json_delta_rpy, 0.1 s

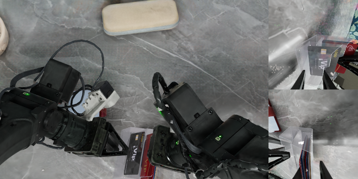R 275 -52 55, 9 38 -92, -22 -89 -39, 27. L 293 27 37, -25 -73 -63, -18 -61 77, 32. Camera 156 1 752, 34 -2 -94, -6 -100 0

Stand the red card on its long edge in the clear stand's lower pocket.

{"right": {"position": {"x": -0.5, "y": -1.2, "z": 2.8}}, "left": {"position": {"x": 0.1, "y": -1.0, "z": 2.0}, "rotation": {"roll": -0.9, "pitch": 0.1, "yaw": -0.1}, "grip": 0.34}}
